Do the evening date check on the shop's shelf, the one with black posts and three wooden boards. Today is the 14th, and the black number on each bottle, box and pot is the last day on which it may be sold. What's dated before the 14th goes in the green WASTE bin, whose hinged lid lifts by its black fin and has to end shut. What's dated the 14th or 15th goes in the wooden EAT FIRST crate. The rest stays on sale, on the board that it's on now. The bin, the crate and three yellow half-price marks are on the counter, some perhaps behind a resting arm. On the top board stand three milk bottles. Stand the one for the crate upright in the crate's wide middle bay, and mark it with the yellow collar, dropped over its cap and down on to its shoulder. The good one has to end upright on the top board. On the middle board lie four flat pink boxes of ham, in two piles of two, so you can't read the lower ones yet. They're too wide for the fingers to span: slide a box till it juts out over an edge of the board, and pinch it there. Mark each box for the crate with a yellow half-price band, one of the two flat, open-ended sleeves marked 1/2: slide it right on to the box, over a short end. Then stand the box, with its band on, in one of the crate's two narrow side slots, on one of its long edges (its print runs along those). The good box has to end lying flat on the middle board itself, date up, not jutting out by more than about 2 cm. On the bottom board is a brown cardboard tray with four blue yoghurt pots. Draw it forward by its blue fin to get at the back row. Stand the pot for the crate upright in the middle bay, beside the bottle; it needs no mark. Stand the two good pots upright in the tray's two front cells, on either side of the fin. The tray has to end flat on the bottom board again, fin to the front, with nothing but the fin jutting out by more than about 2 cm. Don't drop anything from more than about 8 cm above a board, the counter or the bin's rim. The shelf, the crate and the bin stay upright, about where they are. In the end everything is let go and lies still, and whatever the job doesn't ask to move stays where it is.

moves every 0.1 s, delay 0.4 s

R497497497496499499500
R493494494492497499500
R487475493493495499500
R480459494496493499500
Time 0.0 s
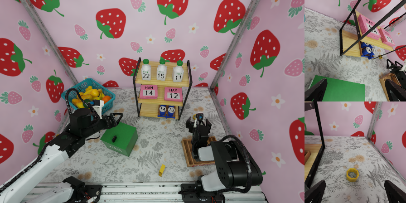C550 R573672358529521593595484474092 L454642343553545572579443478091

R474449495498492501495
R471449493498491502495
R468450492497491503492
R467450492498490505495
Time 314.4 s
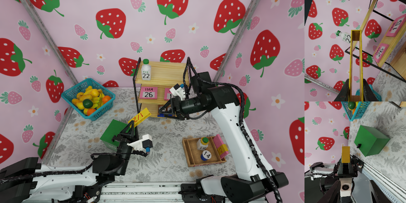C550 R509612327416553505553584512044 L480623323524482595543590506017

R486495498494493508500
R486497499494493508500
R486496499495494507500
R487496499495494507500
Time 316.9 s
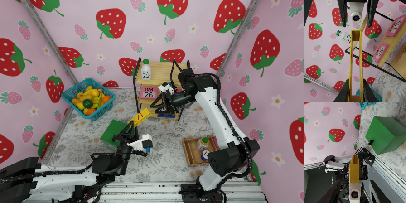C550 R500612331410542487541591507044 L480623323524482595543590506017

R493504499503503497500
R495503500503503498500
R496502502503503498500
R496503503503503498500
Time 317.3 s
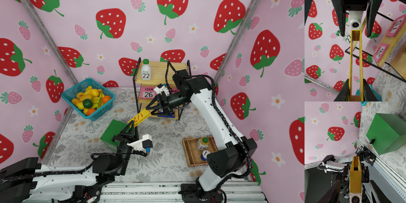C550 R495614330411542484541591507044 L480623323524482595543590506017

R495504502503503498500
R495505501503503497500
R498502502504503497500
R500499503504503498500
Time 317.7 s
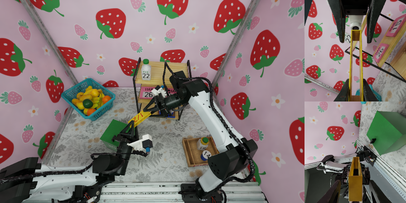C550 R493615329411542483541591506044 L480623323524482595543590506017

R502499504504503498500
R502499504504503498500
R503499503504503498500
R503499503504503498500
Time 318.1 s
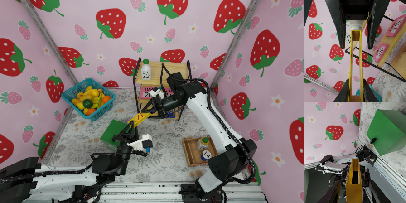C550 R491617328411542482542591506044 L480623323524482595543590506017

R502499503503503498500
R502500502502502499500
R501501502
R500502501
